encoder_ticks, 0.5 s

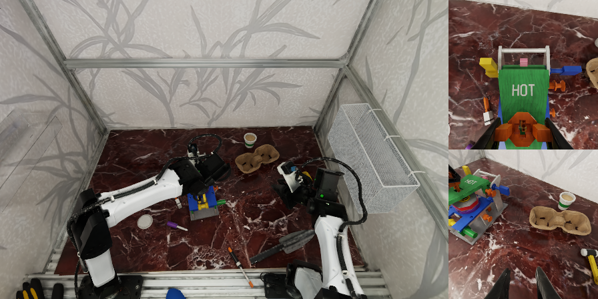R joints -15 56 40 -29 -45 -36, 282 -259 200, 67 55 -50, 64 -77 1, 30. L joints -53 106 93 -55 -39 -58, 333 25 190, 67 15 -73, 22 -98 0, 47. Camera -121 -72 892, 63 0 -78, -1 -100 0
1877,2680,2498,1716,1538,1643,30,1444,3255,3101,1428,1607,1384,47

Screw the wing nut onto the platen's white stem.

1877,2680,2498,1716,1538,1643,30,1439,3253,3096,1432,1600,1377,1
